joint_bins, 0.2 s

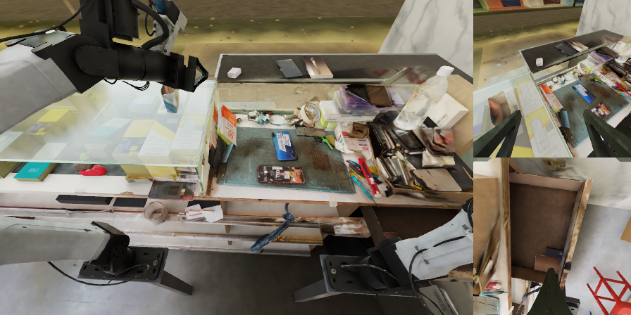R joints -79 83 56 -53 -5 3, 65 -577 81, 12 -16 -98, -98 -16 -9, 0. L joints -23 74 78 -32 6 3, 362 140 335, 78 -44 -46, -49 -87 1, 92. Camera -90 -1 549, 64 5 -77, 5 -100 -2

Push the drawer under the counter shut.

103 135 123 134 118 114 0 128 128 128 128 128 128 254
